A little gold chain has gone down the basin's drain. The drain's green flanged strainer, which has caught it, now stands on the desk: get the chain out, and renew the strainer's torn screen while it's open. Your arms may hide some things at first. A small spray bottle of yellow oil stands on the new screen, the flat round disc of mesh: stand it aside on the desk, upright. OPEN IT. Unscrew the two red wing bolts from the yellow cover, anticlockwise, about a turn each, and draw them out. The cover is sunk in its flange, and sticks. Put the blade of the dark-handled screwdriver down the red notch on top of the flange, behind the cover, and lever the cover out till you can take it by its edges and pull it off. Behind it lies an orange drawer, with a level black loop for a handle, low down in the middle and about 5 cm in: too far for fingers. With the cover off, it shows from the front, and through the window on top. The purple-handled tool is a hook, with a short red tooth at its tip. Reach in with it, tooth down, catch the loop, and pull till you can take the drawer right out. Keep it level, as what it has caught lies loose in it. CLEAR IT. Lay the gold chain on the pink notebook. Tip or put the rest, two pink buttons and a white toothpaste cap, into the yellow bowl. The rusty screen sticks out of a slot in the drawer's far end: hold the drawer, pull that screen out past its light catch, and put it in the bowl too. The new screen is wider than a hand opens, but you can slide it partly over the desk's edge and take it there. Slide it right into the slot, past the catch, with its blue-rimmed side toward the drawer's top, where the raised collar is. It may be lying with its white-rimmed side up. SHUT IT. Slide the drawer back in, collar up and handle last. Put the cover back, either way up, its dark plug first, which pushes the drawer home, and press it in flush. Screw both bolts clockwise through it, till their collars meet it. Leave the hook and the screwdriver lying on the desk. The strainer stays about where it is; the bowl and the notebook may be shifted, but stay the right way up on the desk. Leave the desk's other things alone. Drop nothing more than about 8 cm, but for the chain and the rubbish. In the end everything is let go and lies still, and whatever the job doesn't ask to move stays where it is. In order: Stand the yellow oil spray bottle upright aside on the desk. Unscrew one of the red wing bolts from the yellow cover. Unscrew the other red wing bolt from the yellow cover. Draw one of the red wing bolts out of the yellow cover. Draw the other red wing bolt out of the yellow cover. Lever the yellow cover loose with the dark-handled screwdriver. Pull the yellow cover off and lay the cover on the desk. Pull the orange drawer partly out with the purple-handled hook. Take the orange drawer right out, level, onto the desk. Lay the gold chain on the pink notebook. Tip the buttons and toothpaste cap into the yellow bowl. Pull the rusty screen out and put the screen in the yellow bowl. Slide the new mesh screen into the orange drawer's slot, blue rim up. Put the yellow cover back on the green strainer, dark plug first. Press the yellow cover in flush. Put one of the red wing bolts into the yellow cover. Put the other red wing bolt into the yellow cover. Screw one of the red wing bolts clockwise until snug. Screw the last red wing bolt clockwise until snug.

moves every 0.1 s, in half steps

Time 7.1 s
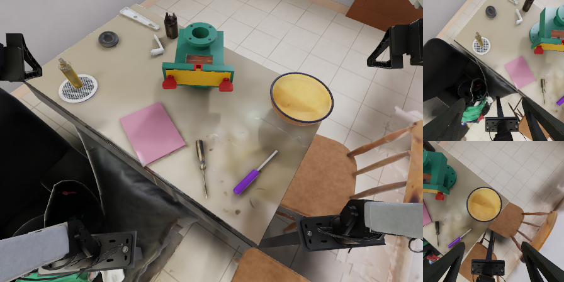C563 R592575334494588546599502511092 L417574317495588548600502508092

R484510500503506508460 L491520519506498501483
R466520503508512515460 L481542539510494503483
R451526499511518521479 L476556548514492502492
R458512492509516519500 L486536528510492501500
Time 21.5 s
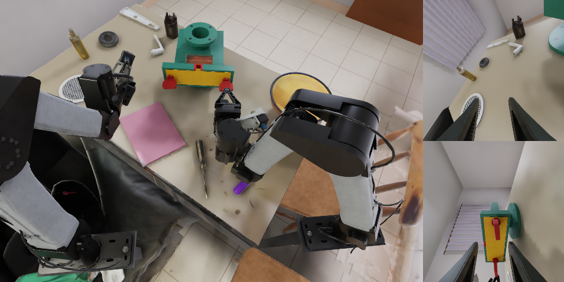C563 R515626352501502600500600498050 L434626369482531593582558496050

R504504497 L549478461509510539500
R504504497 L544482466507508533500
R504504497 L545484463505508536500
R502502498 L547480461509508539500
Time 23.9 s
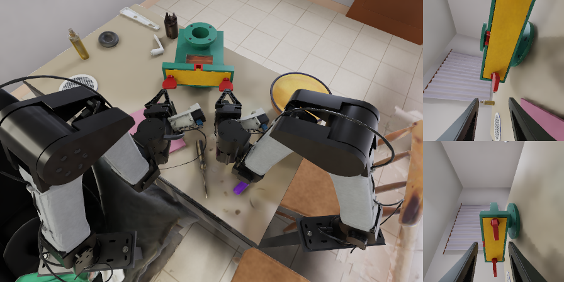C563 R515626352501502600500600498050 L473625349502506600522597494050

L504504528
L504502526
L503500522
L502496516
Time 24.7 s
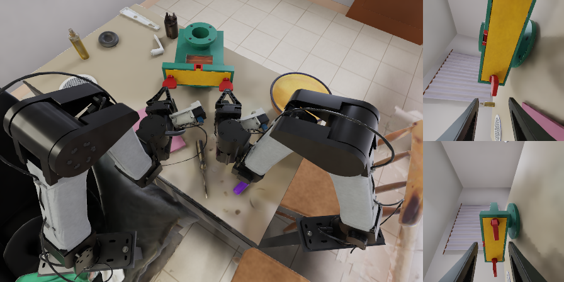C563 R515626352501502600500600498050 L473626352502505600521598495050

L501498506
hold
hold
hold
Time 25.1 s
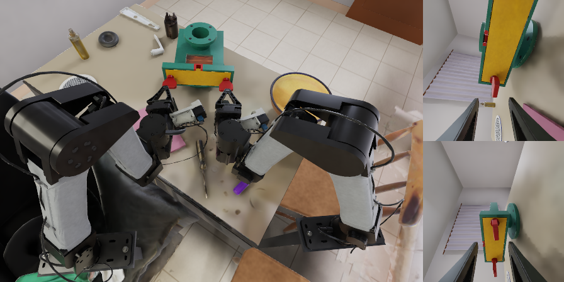C563 R515626352501502600500600498050 L474626353502504600521598495050

hold
R499502520 L501502520
R498502541 L502502540504500501500
R494502557 L502504554
R487494564505498503500 L502508554504502501500
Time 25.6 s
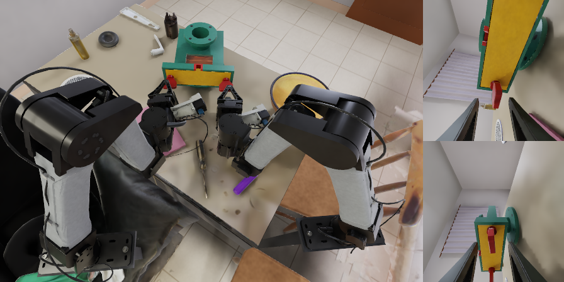C563 R517628359504503600501600497050 L473626360501502600521598498050

R482492545505496503500 L503504538
R482492527502494502500 L505506520
R482488513502494502460 L507502505500504502460
R483486508502496502460 L506502501498502502460
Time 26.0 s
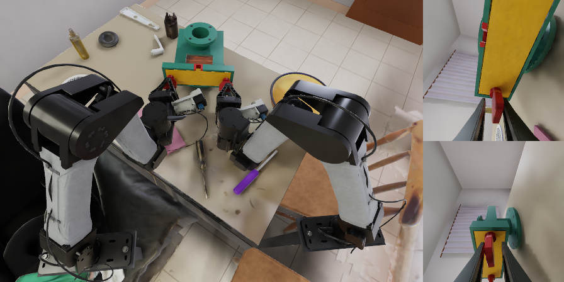C563 R517628362503502600500600498020 L474626364502500600521598499019

R487486508502498502470 L502504502498502502472
R488496504500496498488 L502502502498500500489
R488496504500496498490 L502500502500500500491
R488498504500496498490 L502500500500500500491
R488496504500496498490 L500500500500500500491
R488496504500496454490 L500500500498500456491
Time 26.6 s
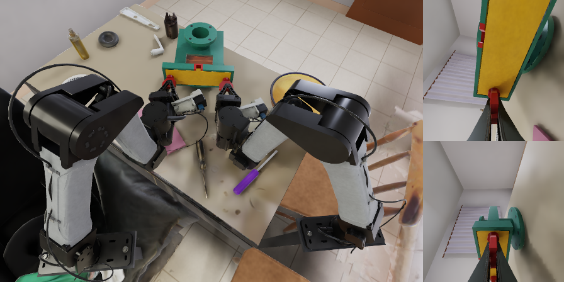C563 R516627363503501600501600499010 L474627364502501600522598499010

R490496503499496409490 L502500500498502411491
R490496501496496373490 L502500498496502373491
R490498501496496355490 L500500498496502353491
R490498501497496347491 L500500498497502345491
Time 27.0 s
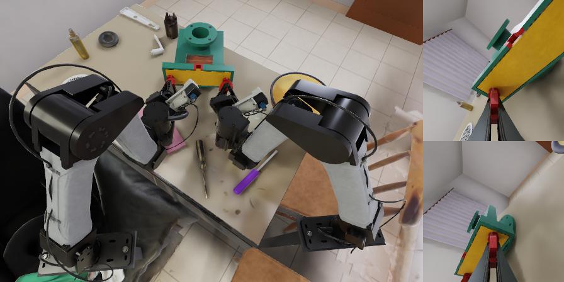C563 R516627363504500600553585498010 L474627363502501600569572498010

R490500501496496341490 L502500498496504339491
R490502501495496337490 L502502498495504337491
R492504501493496337490 L502502498495506337491
R494506501493496337490 L502502498497506337491
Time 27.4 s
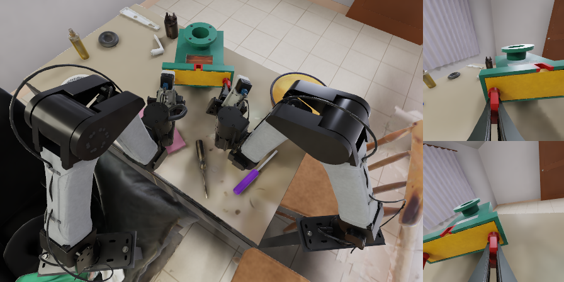C563 R516626362503500600597525497010 L474627363501501600600503499010

R496506501493496337490 L502502498497506337491
R496506501495496335490 L502502498497506337491
R498506500495498335491 L504502497497506337491
R500508502495498335490 L504502497497506337491
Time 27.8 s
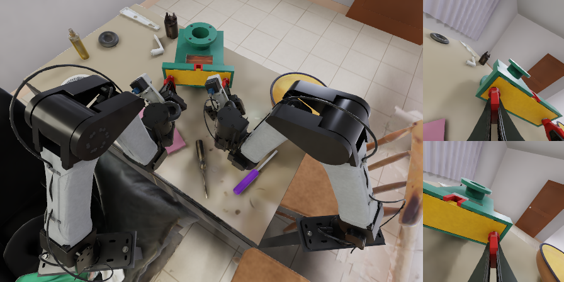C563 R515626362502500600586449498010 L473627363500501600574432500010

R502508502495500337490 L504502497497508337491
R504508501496500381516 L504502499498506381517
R504506501498500428516 L504502499498506426517
R506504501499500466513 L504502499499506462512
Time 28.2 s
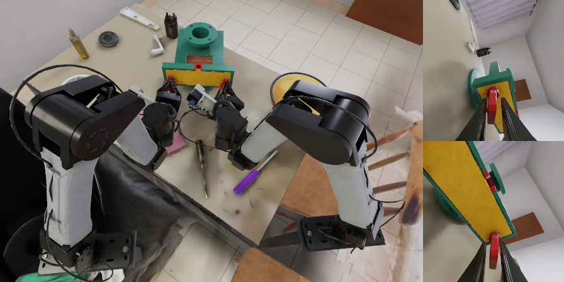C563 R514627362501501600544410501024 L474627363502501600526404500025

R506500499500502486500 L500502498499502482500
R506500499 L500502498499502492500
R508498499
R508498499502504546540 L498502498500500542540
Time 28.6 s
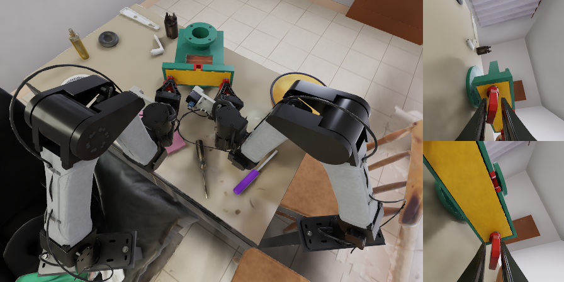C563 R514627362500501600541409501035 L474627363502501600522402500036

R506498499503504592540 L498502498500498589540
R506500499502502631519 L498502498502498627519
R504502499503502649500 L498502498502498647500
R504502499502502659500 L500500498504498657500
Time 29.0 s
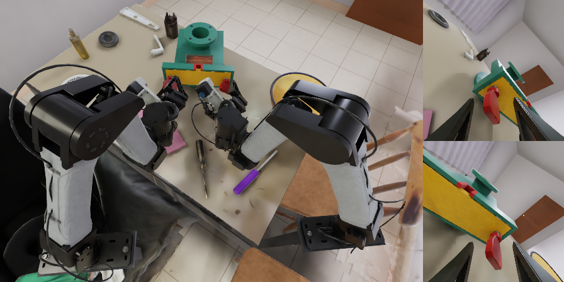C563 R514627362500501600582443500065 L474627363503501600569427499065

R504502499503502663500 L497500496505496663500
R504500499503502665500 L497500496505496665500
R504500499503502665500 L497500496505496665500
R504500499503502667500 L497500496505496665500
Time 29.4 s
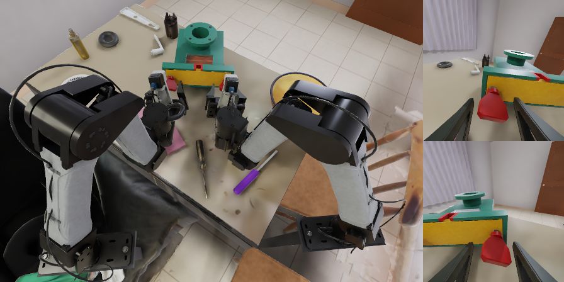C563 R514627362500501600599516499065 L474627363503501600600496498065

R504500499503502667500 L498500498505496665500
R504502499503502667500 L498500498505496665500
R504502499501502667500 L497500496505496665500
R504502499501502665500 L497500496505496665500
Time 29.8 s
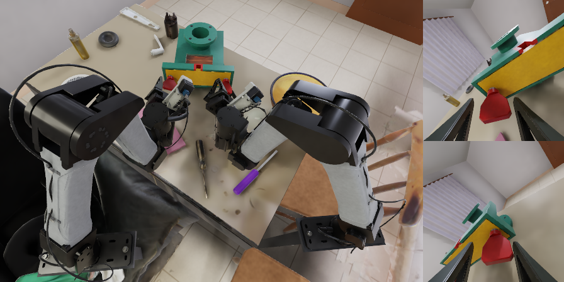C563 R514627362500501600558581499065 L474627363503501600574567497065

R504502499503502665500 L497500496503496665500
R504500499503502621460 L498500498503498621460
R504500499501502577460 L497500496502498574460
R504502499500502540460 L497500496501498538460
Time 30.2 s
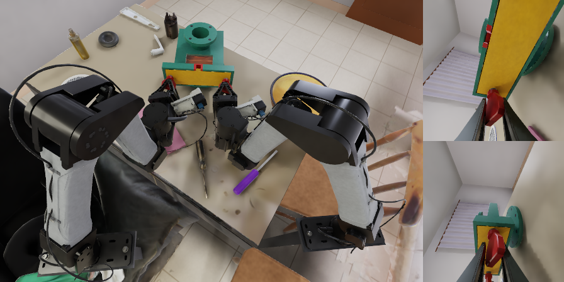C563 R514627362500501600507600499018 L474627363503501600527596498019

R504500499501502522474 L497500496501498520474
R504500499500502512488 L495500497500498512489
R504502499499502506491 L497502496499498508491
R504502499501502504491 L497502496499498504491
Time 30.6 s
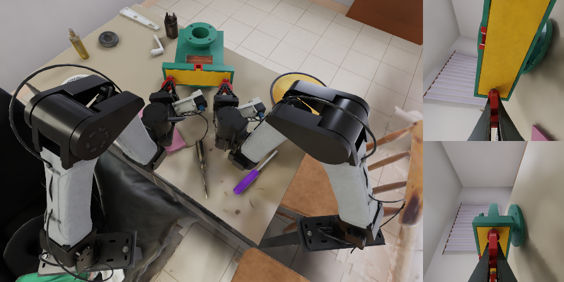C563 R514627362500501600500600499010 L474627363503501600521598499010

R504500499500502502490 L496502499498498502491
R504502497499502452490 L497502496498500456491
R504502497499502403490 L499502496498502411491
R503502495497502363490 L499502494496502373491
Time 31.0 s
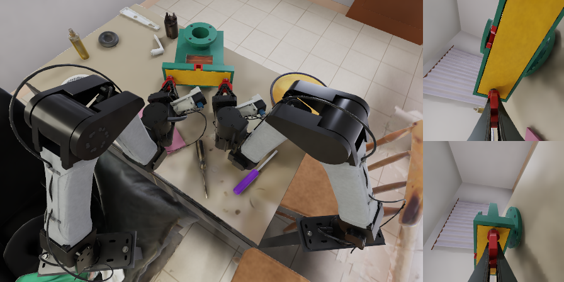C563 R514627362500501600522598499010 L474626363503500600541591498010

R503500495498502343490 L499502494496502353491
R503498495499502333490 L499502494494502343491
R503498495498502329490 L499504494494504339491
R501496496498500327490 L499504494493504337491
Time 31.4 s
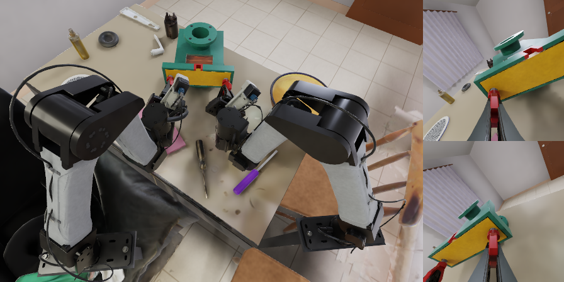C563 R515628362501502600584554498010 L474626363502500600591541498010

R501494494498500327490 L501504494493504337491
R499494494498500327490 L501506494493504337491
R497492494498500325490 L501506494493504337491
R495492495498498325490 L503506494493506337491
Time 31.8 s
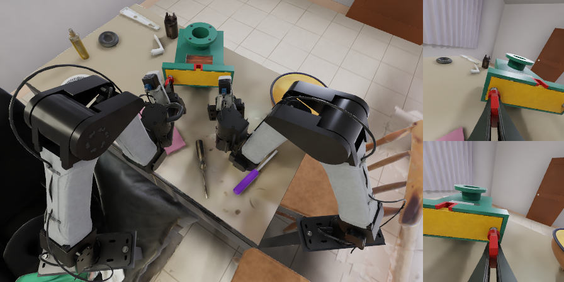C563 R516628362502502600597475498010 L473626362501500600594465499010

R495492495498498325490 L505504493493506335491
R493492495498496325490 L505504493495506337491
R493492495498496325490 L507504493495508337491
R492482483499496375490 L506490483498506381491
